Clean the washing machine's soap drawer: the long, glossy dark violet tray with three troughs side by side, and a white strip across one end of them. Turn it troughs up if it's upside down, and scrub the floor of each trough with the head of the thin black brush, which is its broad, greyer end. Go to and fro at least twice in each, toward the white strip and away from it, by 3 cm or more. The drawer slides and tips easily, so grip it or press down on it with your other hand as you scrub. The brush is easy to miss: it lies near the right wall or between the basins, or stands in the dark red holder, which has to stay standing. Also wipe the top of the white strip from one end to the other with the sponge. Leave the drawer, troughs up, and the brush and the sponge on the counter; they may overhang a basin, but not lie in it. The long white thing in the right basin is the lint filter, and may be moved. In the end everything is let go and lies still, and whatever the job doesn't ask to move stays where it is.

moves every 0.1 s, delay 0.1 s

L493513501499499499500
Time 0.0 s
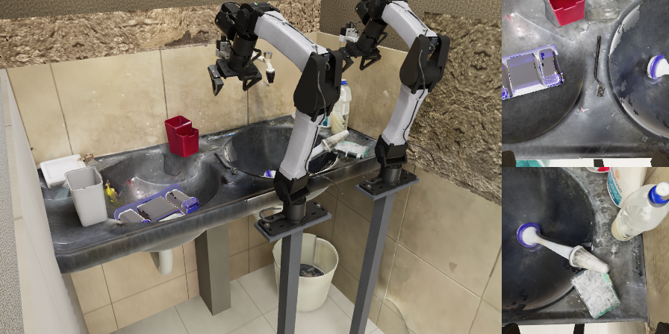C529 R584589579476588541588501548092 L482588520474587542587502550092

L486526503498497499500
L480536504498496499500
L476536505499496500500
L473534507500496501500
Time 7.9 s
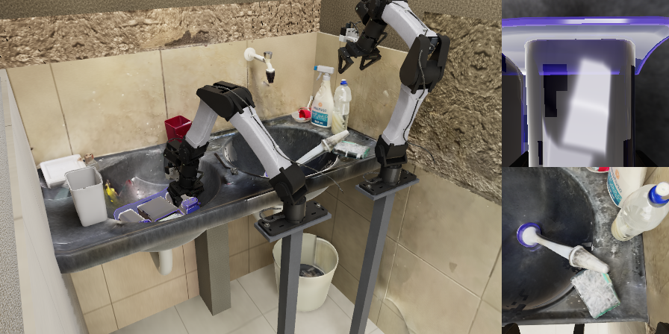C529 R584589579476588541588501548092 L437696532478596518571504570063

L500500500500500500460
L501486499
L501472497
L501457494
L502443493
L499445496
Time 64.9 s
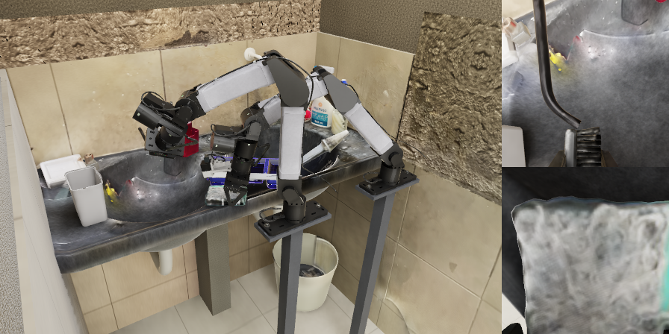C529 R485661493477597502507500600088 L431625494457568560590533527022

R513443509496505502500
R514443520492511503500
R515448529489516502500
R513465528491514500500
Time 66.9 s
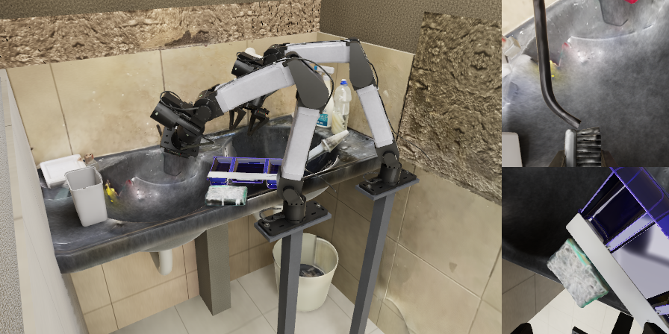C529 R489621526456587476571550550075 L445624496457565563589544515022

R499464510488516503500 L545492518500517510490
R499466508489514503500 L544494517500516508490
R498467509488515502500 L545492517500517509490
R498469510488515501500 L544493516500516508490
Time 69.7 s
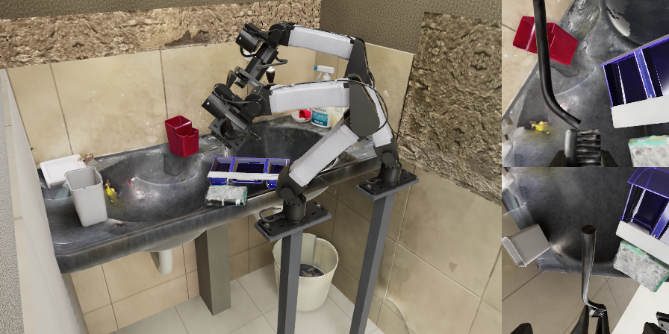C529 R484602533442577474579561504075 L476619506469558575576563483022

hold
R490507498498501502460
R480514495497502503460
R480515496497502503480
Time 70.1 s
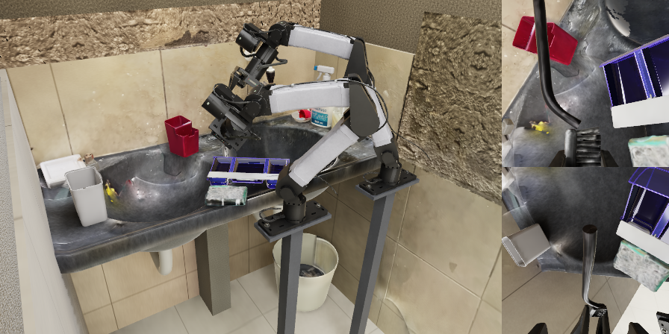C529 R483602533441576473579562503036 L476619506469558575576563483022

R477520494497502503500
R478519492498501503500
R480515491499501503500
R482514490499500503500
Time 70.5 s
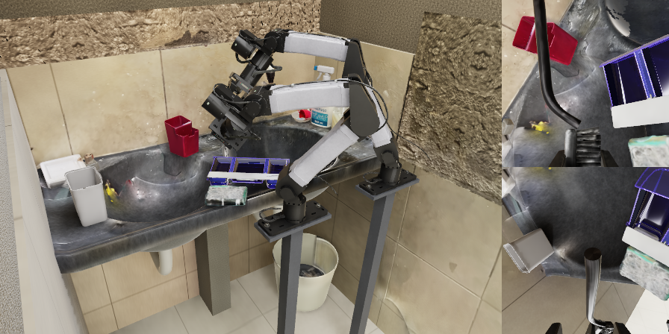C529 R479607533440575473578562500035 L476619506469558575576563483022

R485514491
R486515492
R488514493
R489513492500499500500
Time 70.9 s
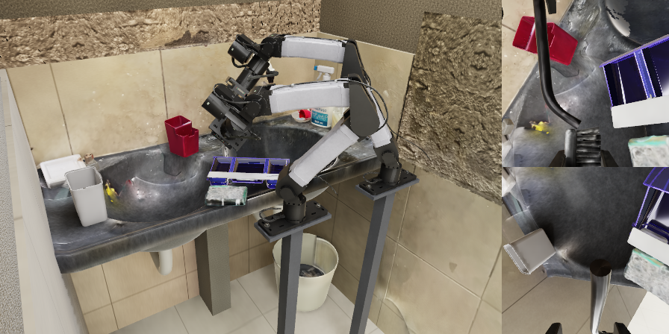C529 R476610531439575472578563499035 L476619506469558575576563483022

R491513492
R491513492
R492510492500499500500
R493507493
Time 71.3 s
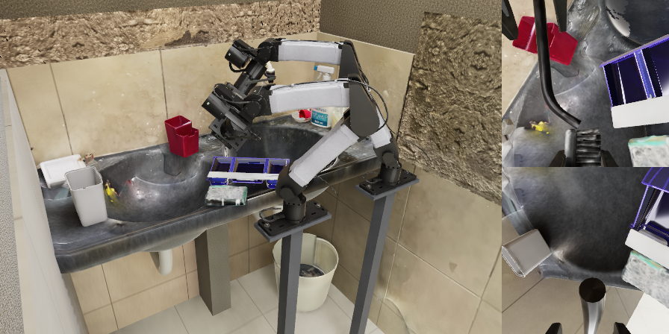C529 R475613530441575471579562499035 L476619506469558575576563483022

R493508494
R494505494
R494502494
R495501494
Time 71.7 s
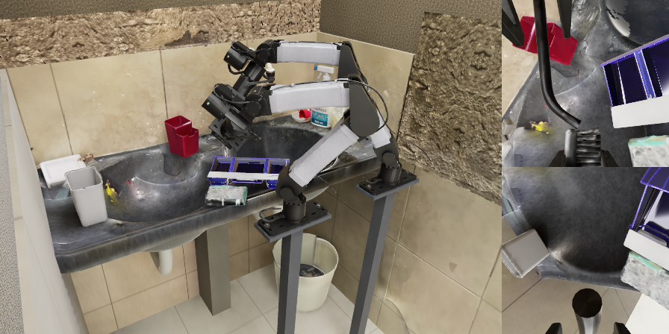C529 R475614530442576471580561499035 L476619506469558575576563483022

R495501495
R495502496
R497502498
R499503500
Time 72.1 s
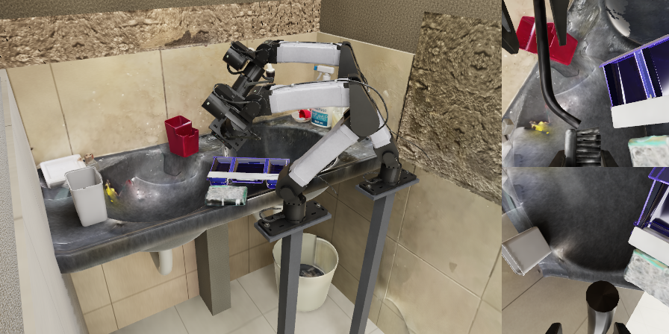C529 R473613528441575471578562500035 L476619506469558575576563483022

R500504501
R501503502
R501502501
R501501501
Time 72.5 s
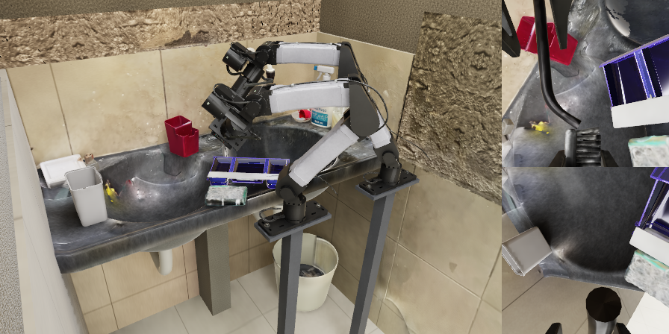C529 R473615528441575471579562500035 L476619506469558575576563483022

hold
hold
hold
R501499501500500500484
R502500501500500500484
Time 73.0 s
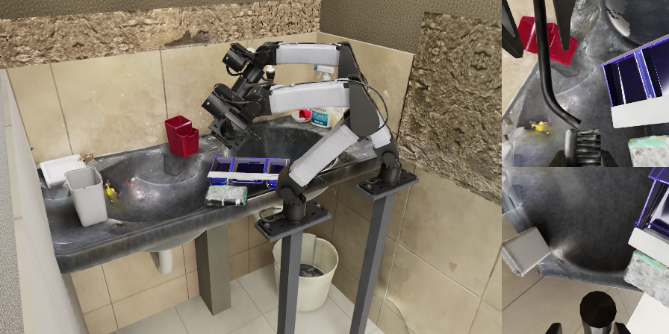C529 R473615528441575471579562500028 L476619506469558575576563483022

R502500501500500500472
R502500500500500500480
R501498501501500501492
R501498501501500501492
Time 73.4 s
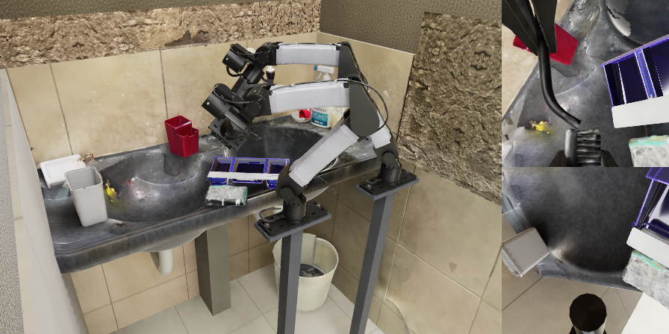C529 R474616528441575470579561499008 L476619506469558575576563483022

R501498501500500501492
R501497501 L500499500500500500527
R501497501 L500499500500500500527
R502496501 L500498500500500500522
R501494501
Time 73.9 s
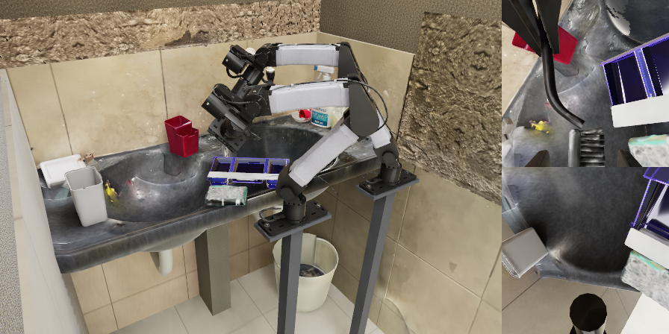C529 R474617528442576470580560499008 L476619506469558575576563482047

R500493501
R500492501
R500493500 L498498486497499497500
R500493500 L496497472494498494500
R500493500 L493497465492497491528
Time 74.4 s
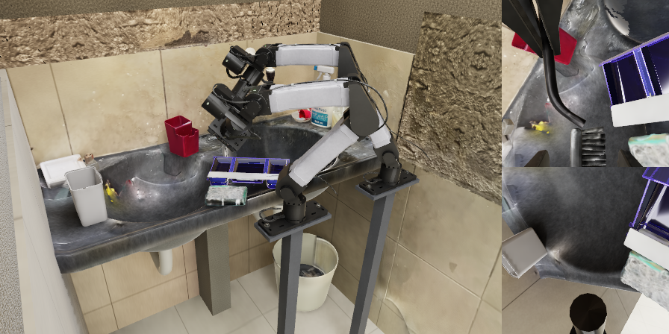C529 R474617528442576470580561499008 L475617503468560574576563482047

R501493500 L496501465491498488528
R506493500508498505493 L498506480491500487515
R511493501515496508493 L497507490492500487500
R515495502521495511492 L492508498491499488500
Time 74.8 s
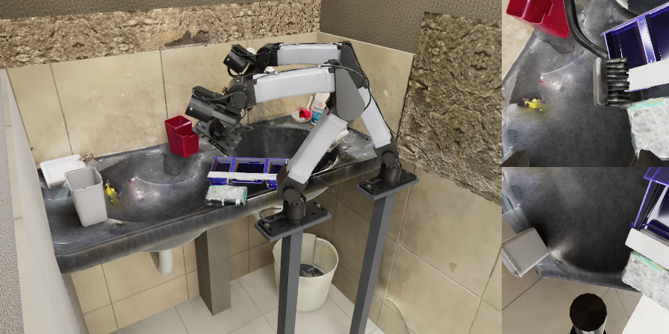C529 R477616529440576473578562502008 L469617495472567568582554480074

R512493502524493513493 L488510501490497488500
R509495502526492514493 L485510502489496488500
R506496505527491515493 L482510501489494487500
R506497506527492515493 L481510500488492487500
